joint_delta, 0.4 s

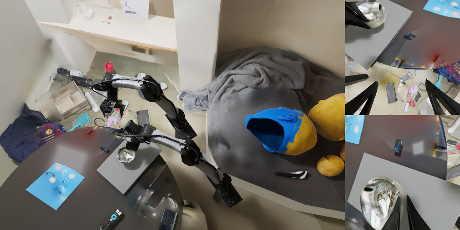R joints 123 139 135 -59 -16 -2, -350 230 76, -47 22 -85, 73 65 -24, 11. L joints 133 122 111 -88 -38 -102, -335 439 104, -38 -51 -77, -79 61 -1, 92. Camera -489 -466 1821, 23 38 -90, 85 -53 0

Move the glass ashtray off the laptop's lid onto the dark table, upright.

R548394307598520547489
